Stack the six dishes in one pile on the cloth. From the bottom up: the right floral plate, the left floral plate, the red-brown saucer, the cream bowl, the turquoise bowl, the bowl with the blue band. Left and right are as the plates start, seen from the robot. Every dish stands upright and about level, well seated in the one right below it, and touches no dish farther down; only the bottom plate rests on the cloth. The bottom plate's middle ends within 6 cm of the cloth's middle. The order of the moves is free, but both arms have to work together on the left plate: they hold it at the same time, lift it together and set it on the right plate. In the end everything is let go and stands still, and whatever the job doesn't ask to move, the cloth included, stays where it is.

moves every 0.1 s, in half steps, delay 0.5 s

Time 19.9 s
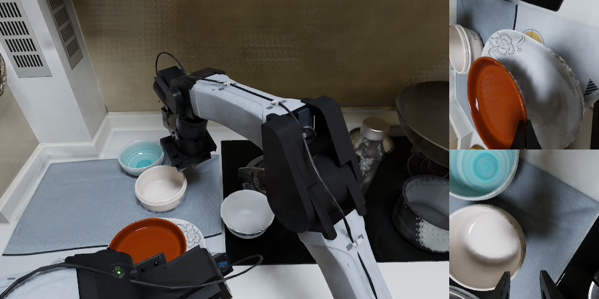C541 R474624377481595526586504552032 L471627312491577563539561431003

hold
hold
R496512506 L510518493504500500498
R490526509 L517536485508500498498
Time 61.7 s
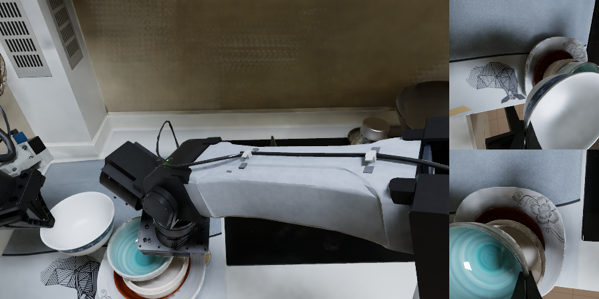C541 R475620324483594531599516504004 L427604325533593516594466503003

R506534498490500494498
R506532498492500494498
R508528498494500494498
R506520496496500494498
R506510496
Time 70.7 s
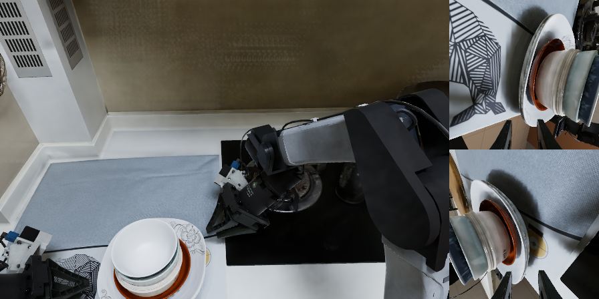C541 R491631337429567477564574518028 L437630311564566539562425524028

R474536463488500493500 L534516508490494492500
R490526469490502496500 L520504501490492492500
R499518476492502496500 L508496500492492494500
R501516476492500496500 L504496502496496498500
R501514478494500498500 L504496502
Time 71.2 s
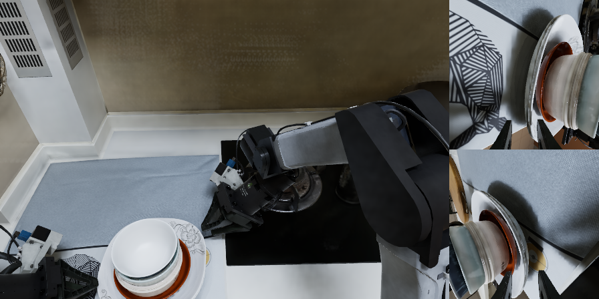C541 R487634339428566481563575521028 L439635314562567540566427519028

R499512478494498498500 L504496502
R499510480 L502496502
R497504488
R500502492
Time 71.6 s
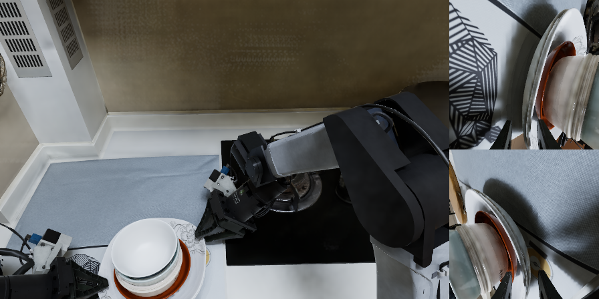C541 R485636338428567480564574519028 L442637314564566539563426524028

hold
hold
hold
R500498500500500500472 L500500500500500500473
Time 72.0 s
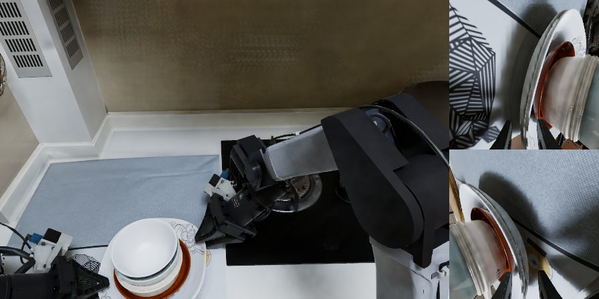C541 R485637336429567479565574518028 L443636314564567539562426525028

R500498500500500500472 L500502500500500500472
R500500500500500500492 L500502500500500500492
R502502502498504498494 L502500500506504502495
R502492502498504498494 L502490500506504502495
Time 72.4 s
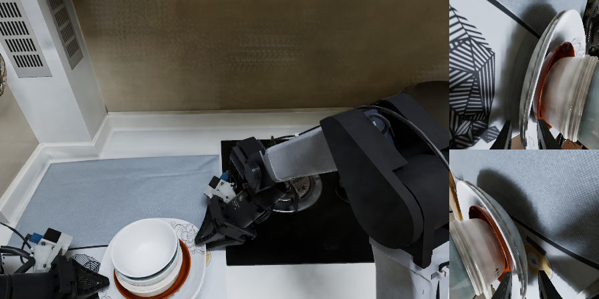C541 R485638335429567478565574517028 L443636314564567539562426525028

R502482502498504498494 L502480500506504502495
R502470502 L500470502506506502495
R500458506 L498460504508506502495
R497452512 L495454512510506503495
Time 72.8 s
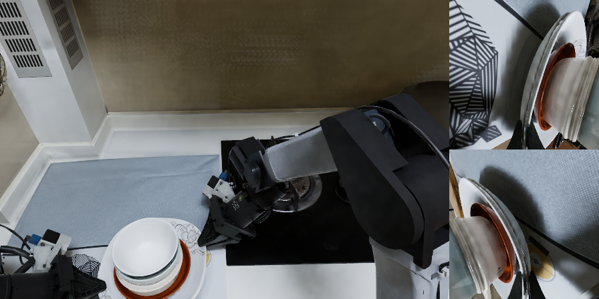C541 R485637335429567478564575519008 L443636314563567539561426528007

R495444522506504504494 L493450520516504503495
R492444530510506504494 L491454528520504503495
R488444533514506507494 L490458532522504501495
R488444537516506509494 L490460536524504501495
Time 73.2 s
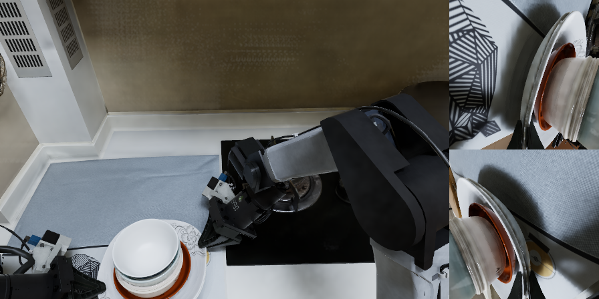C541 R485637333430567476565574518008 L443635313563568537561427530007

R488446535514506509494 L490460536524504501495
R488446533514504509494 L490460536524504501495
R488446535514506509494 L490460536524504501495
R490452532512504509494 L492466532522504501495
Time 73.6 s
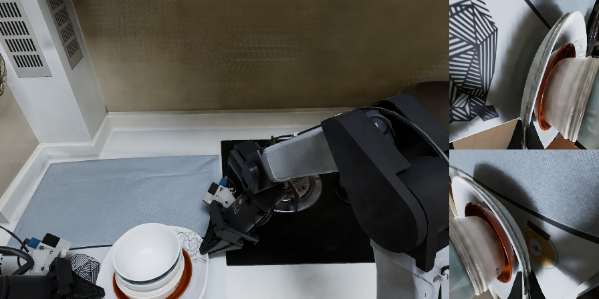C541 R486637330432568472567573515008 L444634310563570533562429533007

R495468520506504506494 L497476520516502499495
R497484510500504506494 L500488508508502498495
R500492504496504504494 L502496502
R500492504496502504494 L502496502
R500494504496502504494 L502496502
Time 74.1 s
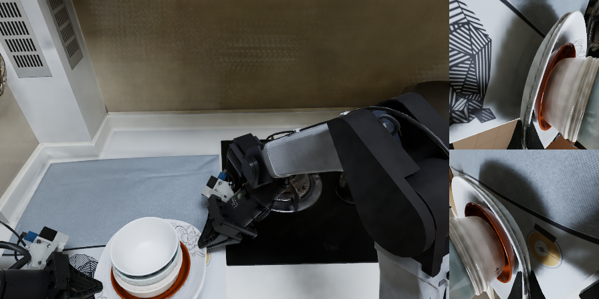C541 R485634332432569475567572517008 L443632312563569535562428531007

R498494504 L502496502
R498496504
R498496504
R498496504
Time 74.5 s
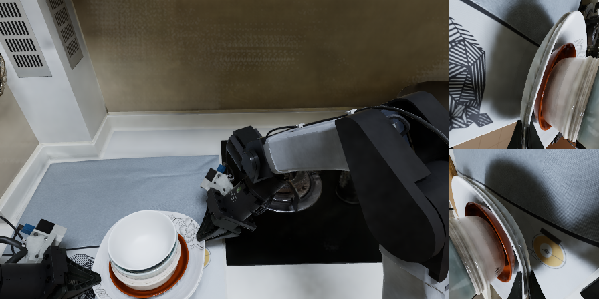C541 R484631334431569478566572520008 L442630314562568539563427526007

R498498504
hold
hold
L504502498
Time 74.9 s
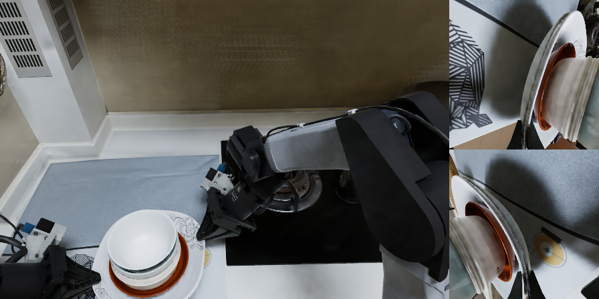C541 R485631334431569477566573519008 L442629314563568539563427526007

R489500513 L494502510
R479500525 L483502521
R460502544 L464504540
R447506553 L451508550
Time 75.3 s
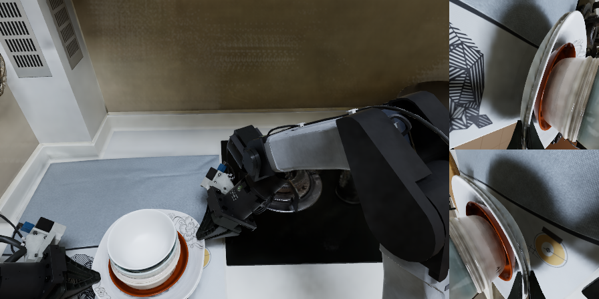C541 R484630334430568477565573519008 L442629315563567539563427525007

R437508561 L443510555
R433508563 L441512559
R431510565 L439512559
R431510565 L439512559
R435508559 L443512553
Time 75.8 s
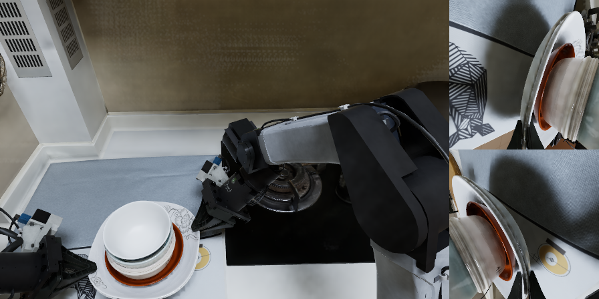C541 R482629338430568478565573519008 L439628319563566540563426523007

R439508553 L445512549
R450510538 L458514536
R459510528 L469514524
R475516511 L484518507
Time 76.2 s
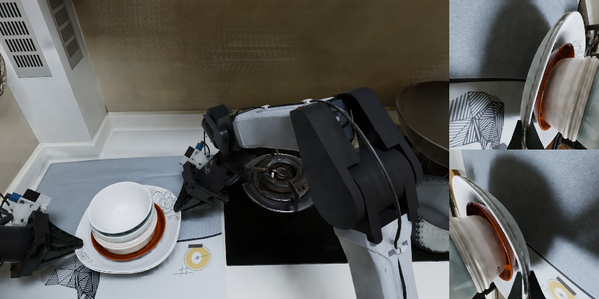C541 R472629350430568478565573519008 L429628331563566540563426523007

R484520501 L492522496
R488528493 L499530490
R490534494 L499536490
R490540494 L501542490
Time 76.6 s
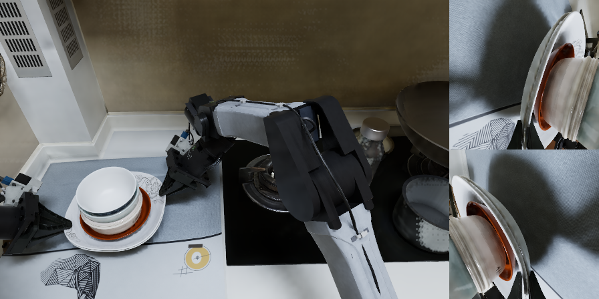C541 R461630361430568478565573519008 L419628342563566541563426523007

R493544488 L503546484492500500495
R497546484492500498494 L505548480490500497495
R499548480492500498494 L509550476488500497495
R499546478490500497494 L509548474488500497495
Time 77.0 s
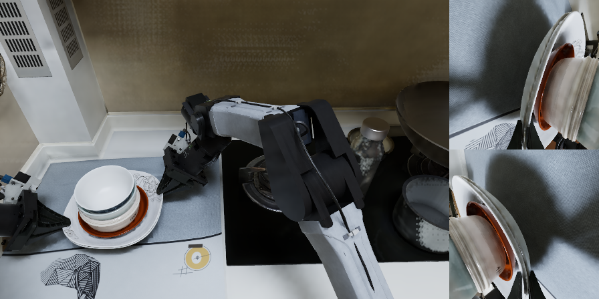C541 R460631363430568479565573519008 L417630344563566541563426523007

R499542478490500497494 L509544472488498497495
R499536478490500497494 L509536472488498497495
R499532478490500497494 L509532472486500497495
R499530478490500497494 L509530474486500497495
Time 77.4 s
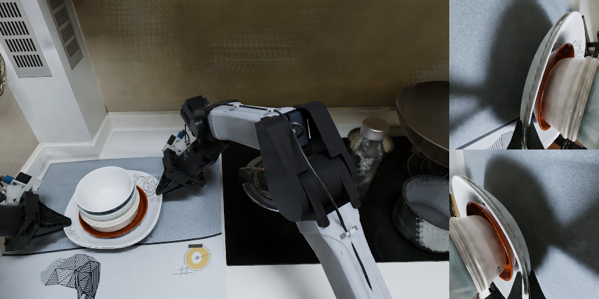C541 R459633364429568480564573521008 L416632345563565542564426521007

R499530478490500497494 L509530474486500497495
R499528478490500497494 L509528474488500497495
R499524480490500497494 L509526476488498497495
R499522482492498498494 L509526476488500497495
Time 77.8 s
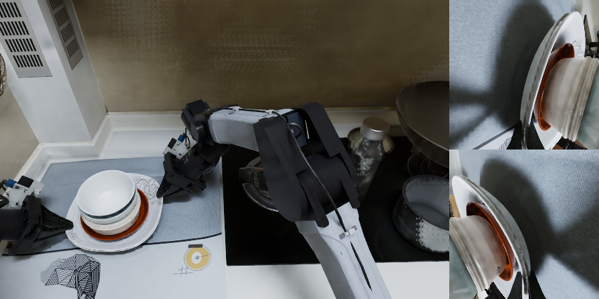C541 R459636364429568481564573521008 L417635345563565543564425520007

R499522482492498496494 L509526476488500497495
R501520482492498496494 L509526476488500497495
R499520484492498496493 L509526476488500497495
R499520484494498496493 L509526476488500497495
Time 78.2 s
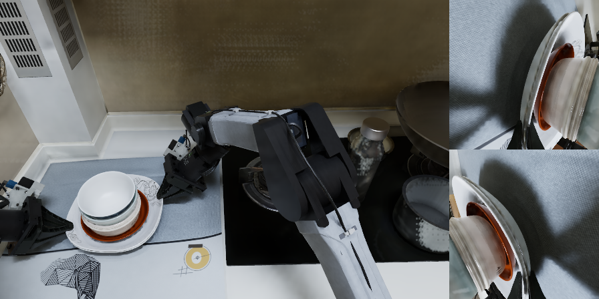C541 R459636364429567480564574521008 L417635345563565542564426520007

R501520486494498496493 L509526476488500497495
R501518486494498496493 L509524476488500499495
R501518488494500496493 L509526478488500499495
R503518490 L509524478488500499495
R502516492 L509526478488500499495
R502516492 L509526478488500499495
R502514494 L509526478488500499495
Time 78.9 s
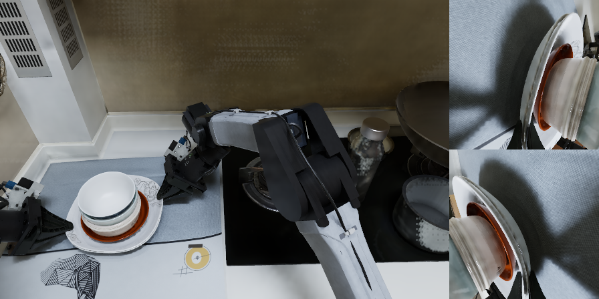C541 R459637364428567480564574519008 L417635345563565543563425521007

R502514494 L509526478488500499495
R502514496 L509526478488502499495
R502514496 L509526478488502501495
R502512496 L509526478488502501495
R502512496 L509526478488502501495
R502512496 L509526478488502501495
R502512496 L507526478488502501495
R502512496 L507526478488500501495
R502512496 L507526478488502501495
R502512496 L509526478488502501495
R502512496 L509526478488502501495
R502512498 L507526478488502501495
R502512498 L507526478488502501495
R500508498500498496514 L505516488488502501515
R500504500500498496513 L500504500488502501515
R508492506508496498510 L488498495486498501510
R517470525526492499500 L474492497484494503500
R528456533532490500500 L462488494484492503500
R534444542536488502500 L454484492484492505500
R544418548542488504500 L443470487486492505500
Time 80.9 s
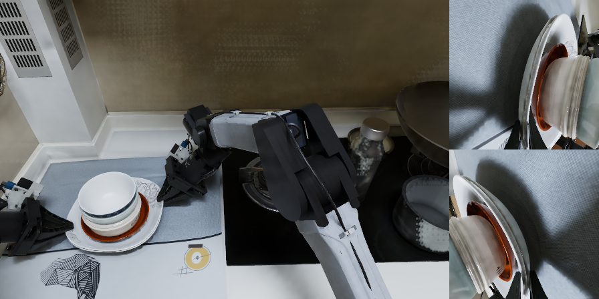C541 R459637363428566478565575514011 L417635345564564543562424520010

R559402559548488502500 L435464477482494509500
R557376561552490503507 L439456471481494513508
R549352565560490505507 L449452469481496515508
R535352562564490507506 L463464470479498515506
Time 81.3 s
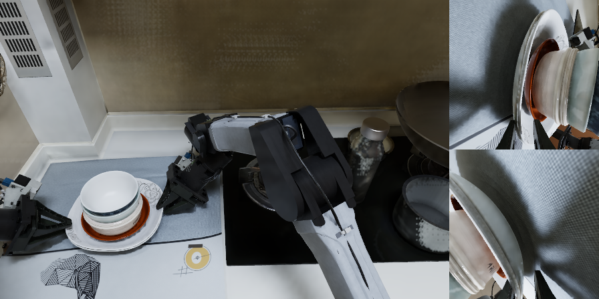C541 R460640358429563469566575500021 L417630343567561542561422517021

R515354553566484511500 L467470472481498517500
R508378546564484511500 L473490477479498517500
R504402544562482511500 L477506479477496517500
R506414540558484509500 L479514481475496515500
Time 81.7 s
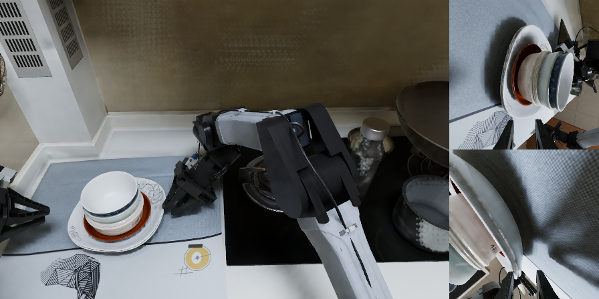C541 R465636355430561464568573494024 L411620342568558544558420517024

R506416540558484509500 L479516479475496515500
R504416542558484509500 L479516479475496515500
R506418540558484509500 L481516479473496515500
R504422534552484509500 L481516479473496513500
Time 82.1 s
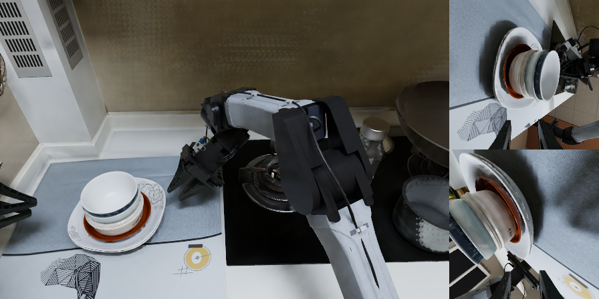C541 R469627358430563467568573494030 L409612340569557545557419515030

R505438524542486508500 L485518481475496511500
R503464516530488506500 L489518483478496507500
R504490508518490503500 L493516486482498505500
R504504504510494501500 L495512490488498505500
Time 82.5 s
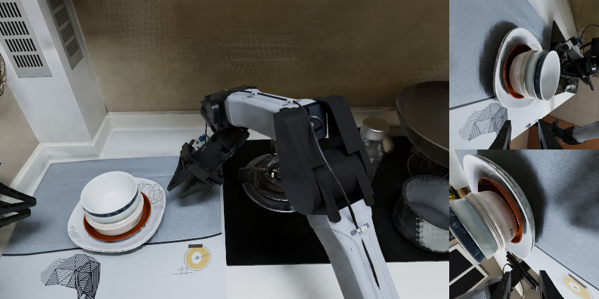C541 R469625359430564469568573498030 L408612340568558545558420515030

R502506502506496500500 L496508494494500504500
R502504500 L498504496
R500504498
R500504498
